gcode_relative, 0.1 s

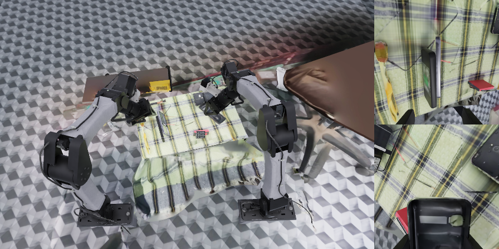R 409 -117 95, 0 51 -86, 69 -62 -37, 54. L 368 144 130, 20 -41 -89, 23 -86 45, 52. Camera -103 -17 950, 46 0 -89, -3 -100 -2

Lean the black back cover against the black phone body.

T1 G91 G1 X1.6 Y10.6 Z6.7 A1.9 B1.7 C-1.9 S39.4
T2 G91 G1 X-12.7 Y-7.3 Z8.1 A0.0 B-1.0 C0.6 S51.6
